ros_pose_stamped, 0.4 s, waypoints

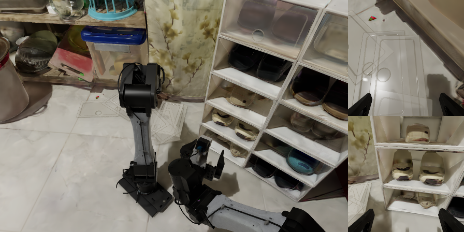R 182 192 178, 96 25 -9, 25 -97 2, 90. L 258 647 60, -1 69 -72, 100 0 -1, 95. Camera -196 5 786, 50 45 -74, 67 -74 0
right_pose: {position: {x: 0.1818, y: 0.1925, z: 0.1779}, orientation: {x: -0.732, y: -0.098, z: -0.670, w: 0.078}}
right_gripper: {position: 0.0904}
left_pose: {position: {x: 0.2577, y: 0.6467, z: 0.0605}, orientation: {x: -0.658, y: -0.654, z: -0.260, w: 0.266}}
left_gripper: {position: 0.0946}

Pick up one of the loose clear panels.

right_gripper: {position: 0.0895}
left_pose: {position: {x: 0.2616, y: 0.6530, z: 0.0641}, orientation: {x: -0.647, y: -0.658, z: -0.267, w: 0.279}}
